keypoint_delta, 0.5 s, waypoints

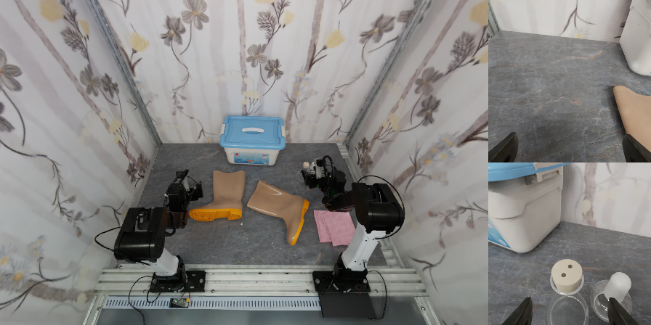R 317 784 600, -32 27 91, 94 0 33, 66. L -262 790 525, 0 39 92, 100 -9 4, 93. Camera 882, -1 77 64, 100 1 0

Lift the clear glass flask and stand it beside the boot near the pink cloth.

R490508522505503501497503497
